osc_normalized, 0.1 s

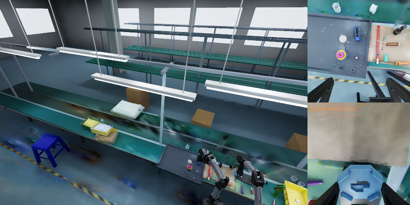R 431 -95 56, 0 -3 -100, 100 -9 1, 71. L 271 367 330, 51 1 -86, 0 -100 -2, 92. Camera -861 589 1754, 80 25 -54, 30 -95 0

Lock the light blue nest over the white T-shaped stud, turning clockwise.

[-0.006, -0.052, -0.006, -0.001, 0.000, -0.008, 0.33, 0.000, 0.000, 0.000, 0.000, 0.000, 0.000, -1.00]
